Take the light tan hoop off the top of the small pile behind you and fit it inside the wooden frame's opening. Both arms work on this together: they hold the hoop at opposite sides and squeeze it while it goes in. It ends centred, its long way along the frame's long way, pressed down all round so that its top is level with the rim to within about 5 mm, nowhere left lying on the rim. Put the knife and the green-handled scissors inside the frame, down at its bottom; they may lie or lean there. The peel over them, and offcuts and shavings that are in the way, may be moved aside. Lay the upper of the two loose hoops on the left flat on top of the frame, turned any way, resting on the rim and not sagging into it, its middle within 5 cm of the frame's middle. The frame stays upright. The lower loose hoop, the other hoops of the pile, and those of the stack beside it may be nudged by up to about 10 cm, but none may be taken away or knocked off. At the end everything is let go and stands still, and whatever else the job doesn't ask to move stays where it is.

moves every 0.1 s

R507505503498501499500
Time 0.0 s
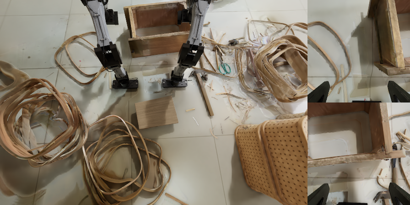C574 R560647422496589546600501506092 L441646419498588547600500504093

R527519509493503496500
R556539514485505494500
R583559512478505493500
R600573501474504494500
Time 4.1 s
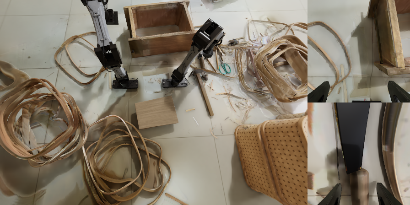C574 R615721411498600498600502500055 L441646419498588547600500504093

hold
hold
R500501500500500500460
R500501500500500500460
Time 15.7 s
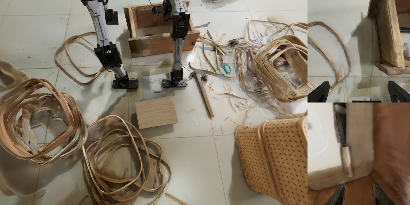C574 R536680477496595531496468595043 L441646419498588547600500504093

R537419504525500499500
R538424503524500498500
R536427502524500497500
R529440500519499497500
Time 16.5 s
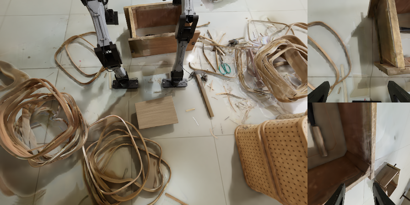C574 R549654481498581559495441581043 L441646419498588547600500504093

R508480494505500499500
R508482494505500499500
R508482494505500499500
R506484495504500499500
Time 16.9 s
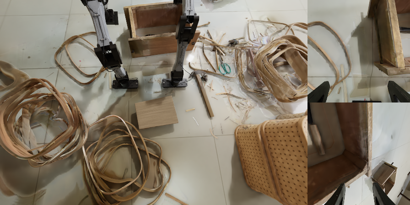C574 R550650480499579562495438579043 L441646419498588547600500504093

R503492496
hold
R501504500
R501504500
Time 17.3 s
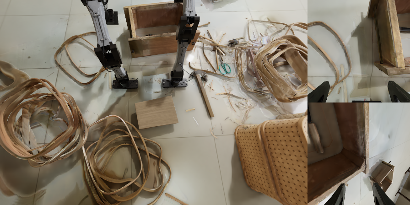C574 R551648480499578563495437578043 L441646419498588547600500504093

R500504500
R500504500
R500504500
R500503500
R500502501
R500502501
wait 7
R505503501499502500500
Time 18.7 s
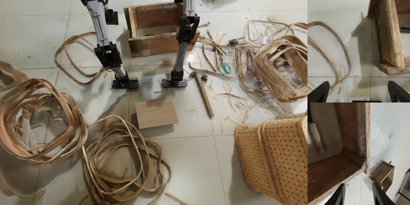C574 R551649479499578562495438578043 L441646419498588547600500504093

R520510502498505500500
R541519502495510500500
R565531500491516501500
R585543494488521502500
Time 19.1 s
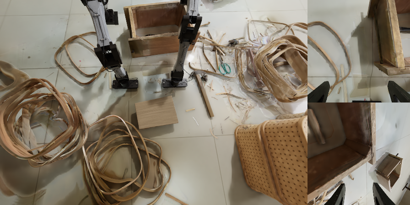C574 R567654479506581558505442581043 L441646419498588547600500504093

R601551485486525504500
R611555471484529505500
R616560457483532507500
R616563442483534509500
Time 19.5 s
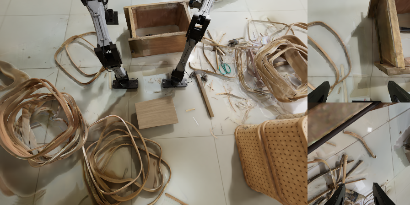C574 R606670468518590539536457583043 L441646419498588547600500504093

R613564426483535511500
R605563413484535512500
R593561404486534513500
R576559399487533514500
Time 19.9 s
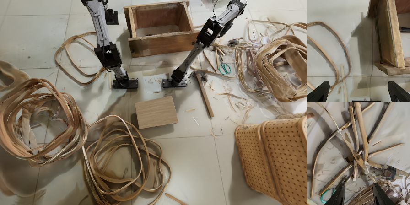C574 R644690436517597516572477565043 L441646419498588547600500504093

R560554399488531514500
R544549404490529514500
R531543413492525513500
R519536426494521511500
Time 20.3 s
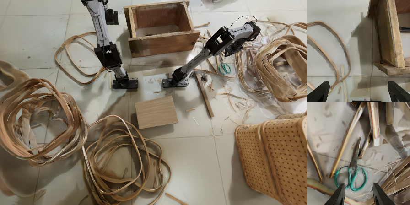C574 R661704403506600503592494539043 L441646419498588547600500504093

R510529444495516509500
R502521466496510507500
R498514485497505505500
R496510496498501503500
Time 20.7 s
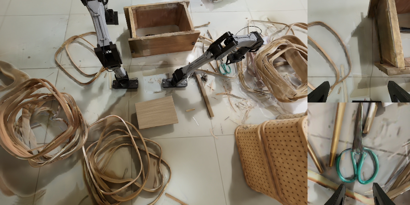C574 R663708391500600500596500528043 L441646419498588547600500504093

R496507500
R497506500
R497506500
R497506500
R497506500
R498505500
R499504500
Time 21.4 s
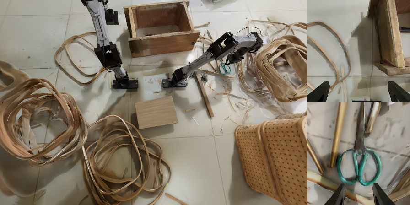C574 R662710391498600500596502528043 L441646419498588547600500504093

R499502500
hold
hold
hold
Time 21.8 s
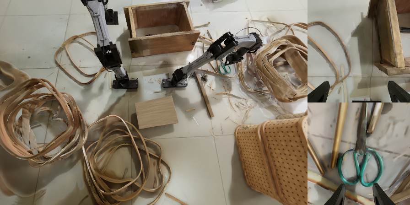C574 R662710390498600499596503527043 L441646419498588547600500504093

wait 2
R501501499500501500500
R501503497500502500500
R502509494500504500500
R503515492500505500500
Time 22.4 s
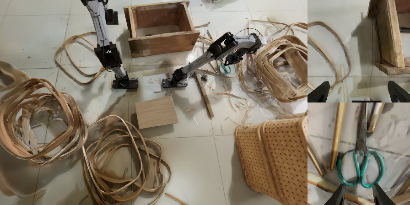C574 R662712390498600499596503526043 L441646419498588547600500504093

R503518492500505500500
R503517491500504500500
R502514492500503500500
R501512494
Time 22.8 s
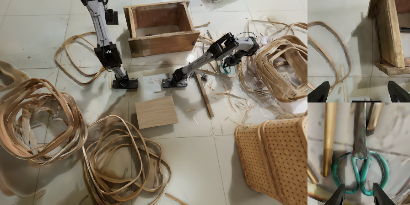C574 R662717389498600499597502523043 L441646419498588547600500504093

R501511495
R502510495
R502510495
R502509495
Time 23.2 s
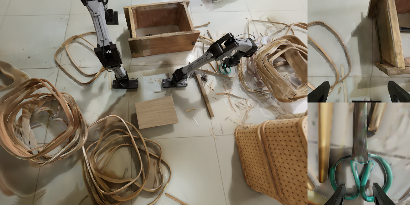C574 R662720389498600499597502523043 L441646419498588547600500504093

R501509495
R502509496
R502507495
R502505495
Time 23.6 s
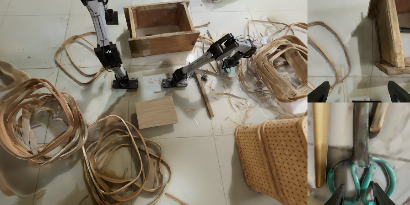C574 R662722389498600499597502523043 L441646419498588547600500504093

R502503496
R502503496
R502503496
R502503496
R501502496
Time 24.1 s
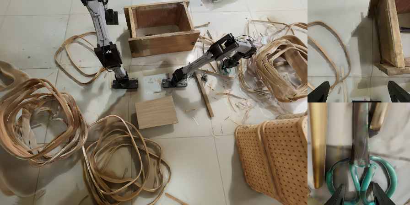C574 R662723388498600499597502523043 L441646419498588547600500504093

R501501497
hold
hold
hold
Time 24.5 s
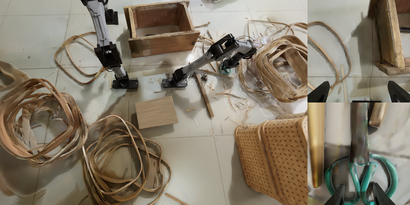C574 R662723388498600499598502522043 L441646419498588547600500504093

R500500500500500500460
R500500501500500500460
R500500501500500500480
R500500501500500500481
R500500500500500500481
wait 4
R500495500
R500490500
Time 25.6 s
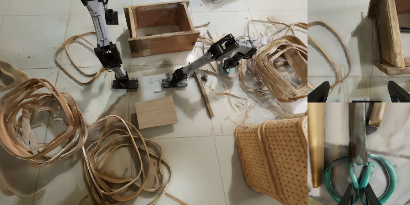C574 R662723388498600499598502522020 L441646419498588547600500504093

R501476501
R501461501
R501445506501500496490
R497436510502500494490
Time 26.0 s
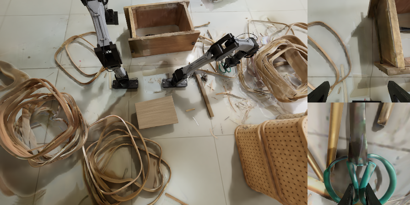C574 R659716386492600497597509521020 L441646419498588547600500504093

R487428516503500492490
R480419521504500488490
R487431521505499488490
R478435521505499488490
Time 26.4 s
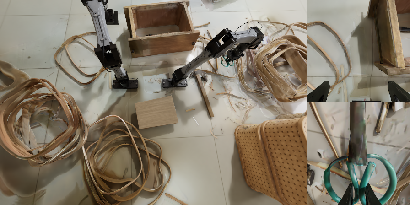C574 R654699391498600499598502521020 L441646419498588547600500504093

R469440519505499490490
R460434521506500489490
R457426525508499486490
R456425524510500485490
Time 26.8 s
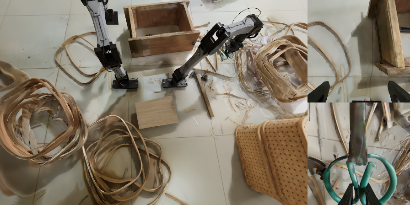C574 R644682397508600503597492522020 L441646419498588547600500504093

R455429521511500485490
R452439521511498487490
R449447523510495489490
R450462523507491493490
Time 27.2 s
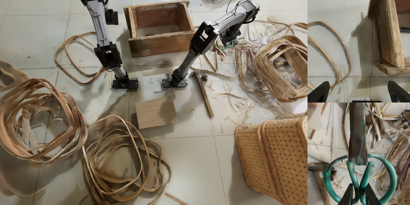C574 R630666405520597513594477525020 L441646419498588547600500504093

R452474521505488495490
R456482517503488497490
R456485516502486498490
R456485517502485497490
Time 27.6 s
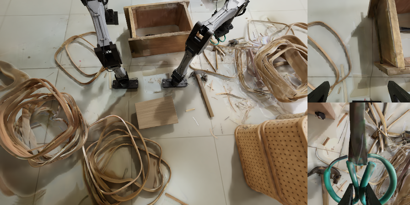C574 R617664412519597517590476537020 L441646419498588547600500504093

R455486517503484497490
R454486516502483497490
R454486516503483497490
R455486516503482497490
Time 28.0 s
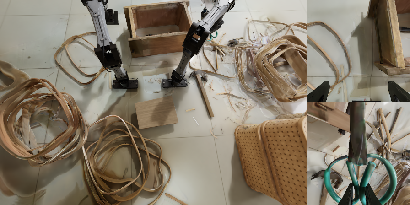C574 R604663420516597519582476552020 L441646419498588547600500504093

R455487515503482498490
R456487515503482498490
R455488515503482498490
R455488514503481498490
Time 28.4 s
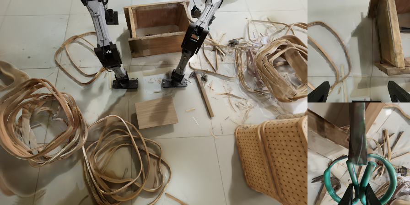C574 R591663427512597522571476566020 L441646419498588547600500504093

R455488514503481498490
R456487514503481498490
R456487515503482498490
R457487516504482498490
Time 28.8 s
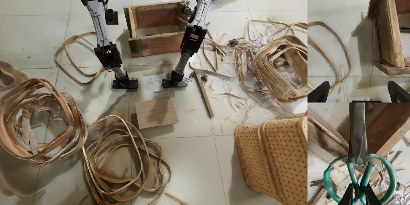C574 R577663433508597524557476579020 L441646419498588547600500504093

R459487518504482498490
R460487520504482498490
R459487521504481498490
R459487520505481498490
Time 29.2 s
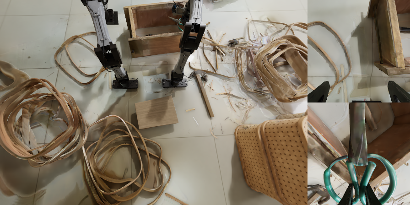C574 R564663439504597525542476588020 L441646419498588547600500504093

R459486520505481498490
R459485520505481498490
R459486521506481498490
R458487520506481498490
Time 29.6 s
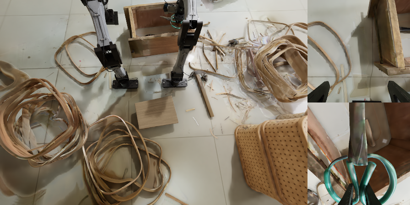C574 R551663446500596526525475594020 L441646419498588547600500504093

R458487520506481498490
R459486520506482498490
R460493518505482498490
R460499516503483498490
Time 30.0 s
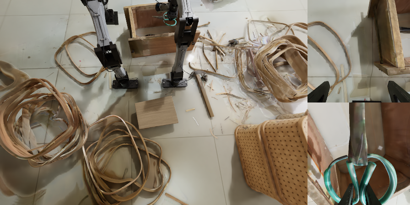C574 R538665453497596527508473596020 L441646419498588547600500504093

R467500513502486498490
R474508509499490499490
R479516505496492499490
R480519503495494498490
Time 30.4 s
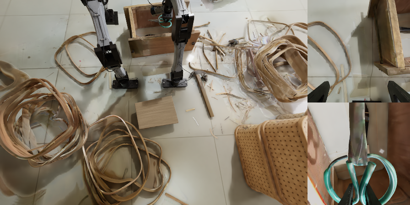C574 R531672456497598520499480598020 L441646419498588547600500504093

R482524501493495498490
R485528499493496498490
R489531499492497498490
R491521498494498499490
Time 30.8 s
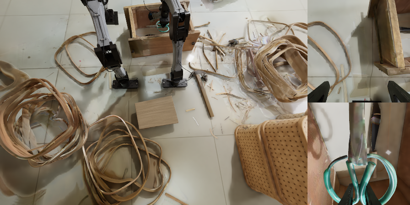C574 R528684456499600509496491599020 L441646419498588547600500504093

R492524498494498499490
R492528498495498499490
R492536498493498499490
R493526496494498499490
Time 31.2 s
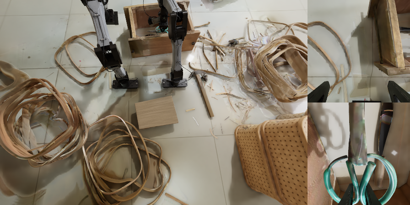C574 R528695456501600501496499600020 L441646419498588547600500504093

R493526497496498499490
R493527499
R493534498498499500490
R494535495497499500490
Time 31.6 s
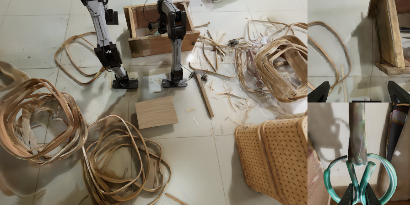C574 R528706456501600499496501600020 L441646419498588547600500504093

R494531496
R493523497
R493515497
R493512498
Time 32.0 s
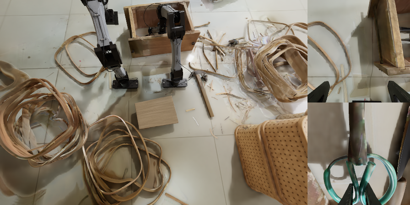C574 R528715456501600498496502600020 L441646419498588547600500504093

R493510498
R493509498
R493508498
R493506498
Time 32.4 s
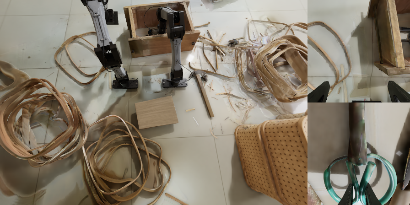C574 R528719455501600498496503600020 L441646419498588547600500504093

R493505498
R493505498
R493504499
R493503498
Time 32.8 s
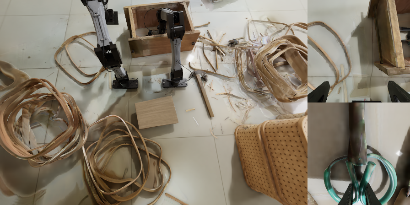C574 R528722455501600497496503600020 L441646419498588547600500504093

R493501498
R493499498500498500518
R493498499500498501518
R493498500501498501515
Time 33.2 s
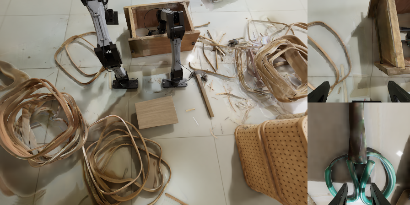C574 R528722455502600497496503600036 L441646419498588547600500504093

R493498500
R493497499
R494498499
R495498499
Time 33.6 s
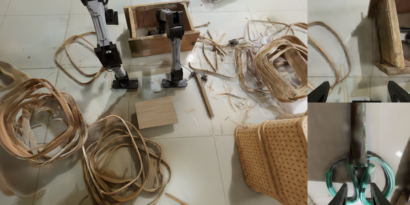C574 R527722455501600498495503600037 L441646419498588547600500504093

R498498500
R498497500
R499497500
R499497500
R499497501
R499497501
R499497501
R499497501
R499497501
R500497501
R500497501
R500497501
R500497501
R500497501
R500497501
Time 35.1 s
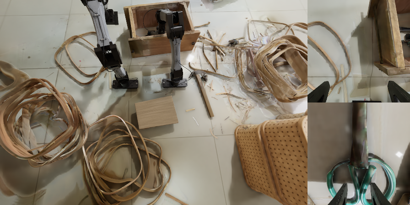C574 R526722455501600497495503600037 L441646419498588547600500504093

R500498501
hold
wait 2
R500493500
R500486500
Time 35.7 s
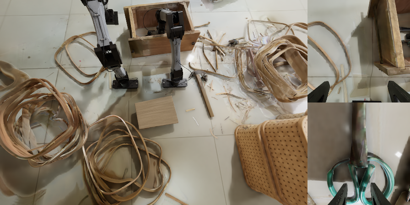C574 R526722455501600498495503600037 L441646419498588547600500504093

R500468502
R499453504
R498439509504500501500
R497434509505500501500
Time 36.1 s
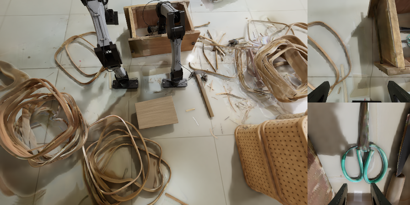C574 R527707453501600495495505600037 L441646419498588547600500504093

R498435508508500502500
R499437508511500502500
R506438507513500503500
R512439507515500503500
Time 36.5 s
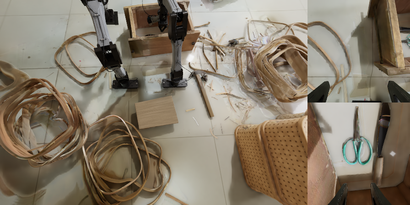C574 R526687455499600506494493600037 L441646419498588547600500504093

R523442508516500502500
R534445509516501501500
R541450510515502500500
R541453509514501499500
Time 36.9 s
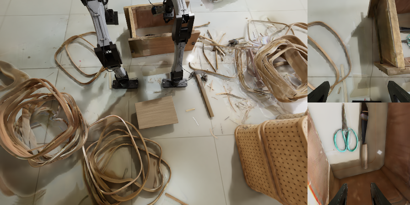C574 R535669458496597525495475597037 L441646419498588547600500504093

R532464507511500498500
R525473506508500498500
R516486504504500498500
R511493503
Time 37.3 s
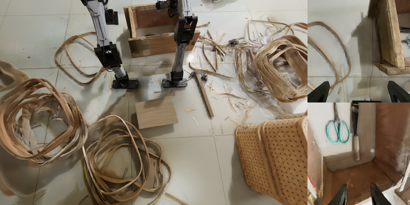C574 R540661459496595532493467594037 L441646419498588547600500504093

R508497501
R508496502
R508497502
R508497502
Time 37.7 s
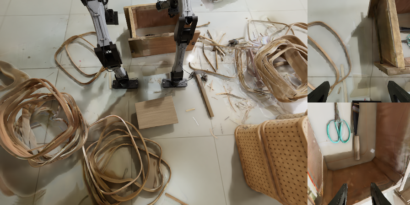C574 R541661459497595532493467594037 L441646419498588547600500504093

R507498502
R505499501
R503501501
R502502501
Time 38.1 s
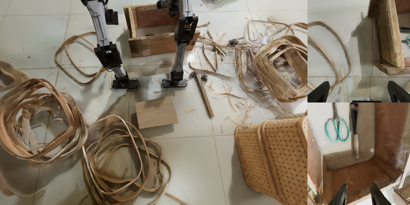C574 R542660459497594533494467594037 L441646419498588547600500504093

R501502501
R501502501
R501503501
R500503501
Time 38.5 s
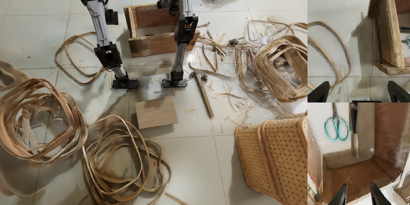C574 R542660459498594533494467594037 L441646419498588547600500504093

R500503501
R500503501
R500503501
R500503501
R500503501
R500503500
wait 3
L498501500500499500500
L492502498499495499500
L484505496498489499500
